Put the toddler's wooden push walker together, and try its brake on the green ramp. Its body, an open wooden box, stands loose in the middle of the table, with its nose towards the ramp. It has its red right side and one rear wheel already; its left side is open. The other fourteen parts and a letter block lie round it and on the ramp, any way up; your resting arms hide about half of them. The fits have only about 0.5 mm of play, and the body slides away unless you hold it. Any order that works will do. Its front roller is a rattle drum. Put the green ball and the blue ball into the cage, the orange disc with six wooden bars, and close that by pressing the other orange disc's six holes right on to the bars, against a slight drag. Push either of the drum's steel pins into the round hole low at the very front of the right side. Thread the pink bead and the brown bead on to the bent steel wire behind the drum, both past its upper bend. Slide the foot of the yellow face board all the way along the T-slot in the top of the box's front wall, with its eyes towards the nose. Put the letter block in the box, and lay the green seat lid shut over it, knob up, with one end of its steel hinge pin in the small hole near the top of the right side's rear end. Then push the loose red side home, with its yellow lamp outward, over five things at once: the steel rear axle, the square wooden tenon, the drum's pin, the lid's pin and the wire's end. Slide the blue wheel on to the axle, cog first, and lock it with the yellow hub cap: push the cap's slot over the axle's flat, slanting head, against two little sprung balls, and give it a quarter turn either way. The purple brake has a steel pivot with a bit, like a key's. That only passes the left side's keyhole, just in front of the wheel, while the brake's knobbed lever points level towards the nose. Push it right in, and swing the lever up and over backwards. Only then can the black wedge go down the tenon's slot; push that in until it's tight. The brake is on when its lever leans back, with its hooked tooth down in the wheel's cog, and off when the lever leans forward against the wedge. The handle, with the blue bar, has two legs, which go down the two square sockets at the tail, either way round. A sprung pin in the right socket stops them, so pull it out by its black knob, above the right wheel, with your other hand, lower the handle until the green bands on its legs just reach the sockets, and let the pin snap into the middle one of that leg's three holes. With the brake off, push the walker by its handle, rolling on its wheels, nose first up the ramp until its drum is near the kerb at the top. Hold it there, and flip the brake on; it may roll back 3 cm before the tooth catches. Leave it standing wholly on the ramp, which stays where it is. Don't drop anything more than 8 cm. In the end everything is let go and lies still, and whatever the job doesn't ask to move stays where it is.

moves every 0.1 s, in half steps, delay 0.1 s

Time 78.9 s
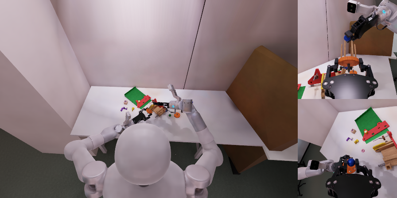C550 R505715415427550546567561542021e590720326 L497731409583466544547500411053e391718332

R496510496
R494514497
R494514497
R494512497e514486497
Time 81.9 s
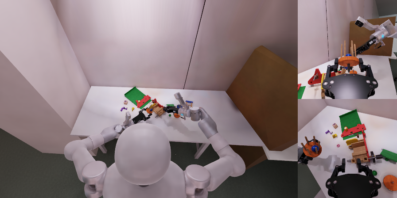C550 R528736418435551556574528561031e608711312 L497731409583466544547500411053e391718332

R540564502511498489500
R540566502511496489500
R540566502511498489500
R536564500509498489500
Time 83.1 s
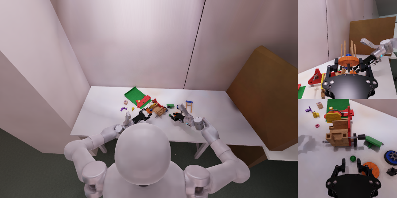C550 R544763420440550563574503568031e610713305 L497731409583466544547500411053e391718332

R508520499502500498500
R508516501502500496500
R506516499
R504510500502498498500
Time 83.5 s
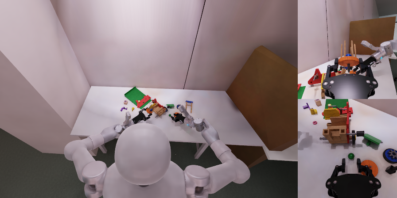C550 R546766420441550564574500568031e610713305 L497731409583466544547500411053e391718332

R502508498
R498504500
R498502500
hold
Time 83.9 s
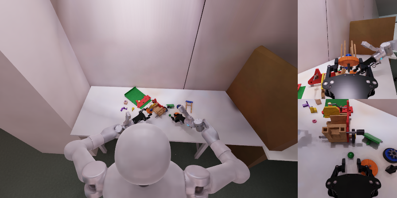C550 R546767420441550563573499568031e610714305 L497731409583466544547500411053e391718332

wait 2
R491510511
R484518518
R480518520
R487510515
R491506513
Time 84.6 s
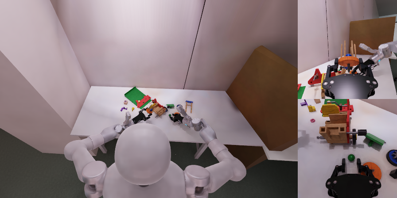C550 R543770423441551563573499568031e607716308 L497731409583466544547500411053e391718332

R493506513
R491506511
R491506511
R495504509
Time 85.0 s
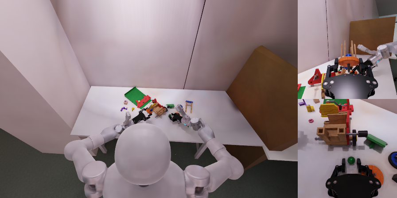C550 R542771425441551563573499568031e606717310 L497731409583466544547500411053e391718332

R495504509
R493504509
R493502507
R496500504
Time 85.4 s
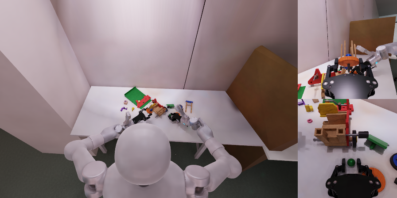C550 R540773426441550563573499568031e604718312 L497731409583466544547500411053e391718332

hold
R500498500500500502480
R500498500500500502480
R502500500500502500487
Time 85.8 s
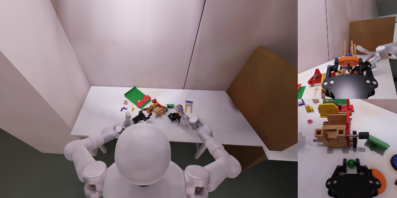C550 R540773427441550563573500568023e604718312 L497731409583466544547500411053e391718332

R502500500500502500490
R500500500500500500490
R502500500500500500490
hold
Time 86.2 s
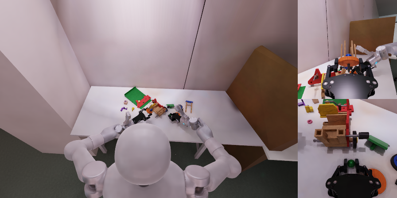C550 R540773427441550563573500568021e604718312 L497731409583466544547500411053e391718332

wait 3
R500476500
R498452500
R486430499497500508490
R473426495491502515490
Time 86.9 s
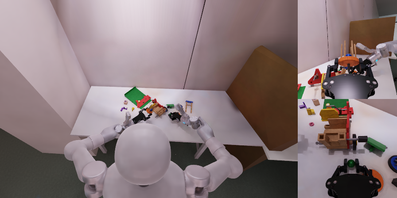C550 R540767426441550563573501568021e605717311 L497731409583466544547500411053e391718332

R457418488486502521490
R446408485482504526490
R444404485482504526490
R442404484482502526490
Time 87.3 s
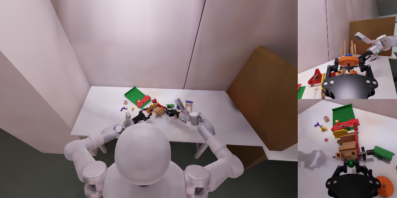C550 R531751423435548559574521564021e606715312 L497731409583466544547500411053e391718332

R440404484482502526490
R440402484482502526490
R440402484482502526490e476520520
R440404484484502526490e472524523
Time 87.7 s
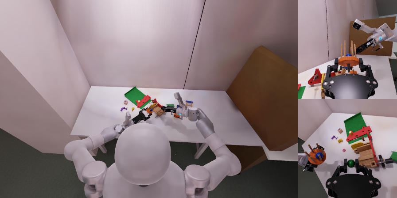C550 R520733420428544554569544557021e604715315 L497731409583466544547500411053e391718332

R438408482483502528490
R442412482483502528490
R454444484490500519490
R467478487495500511490
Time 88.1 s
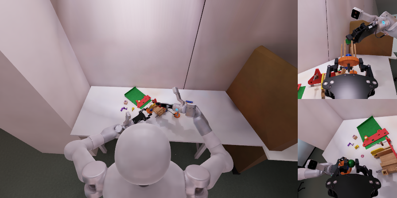C550 R509716416422536551561563549021e599718319 L497731409583466544547500411053e391718332

R477496490497500506490
R483498494
R487502495
R489508495
